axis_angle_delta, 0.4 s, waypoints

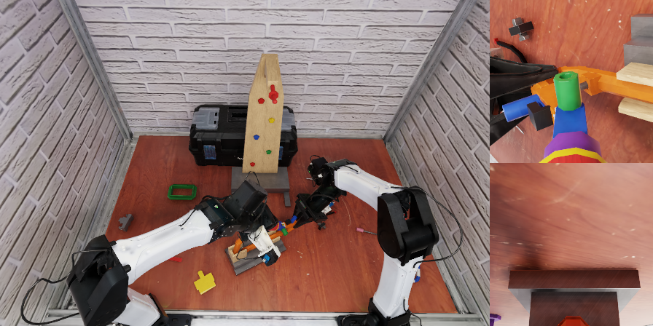R 292 -108 74, -27 54 -80, -89 -45 0, 16. L 242 -13 161, 29 -58 -76, -22 73 -65, 43. Camera -116 65 887, 63 -1 -78, 1 -100 1

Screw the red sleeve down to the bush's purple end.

right position: 0.2 -0.2 0.0; rotation: -0.30 -0.64 -0.71 0.5; gripper: 0.0
left position: -0.1 0.4 0.4; rotation: -0.28 0.59 0.76 28.5; gripper: 4.3
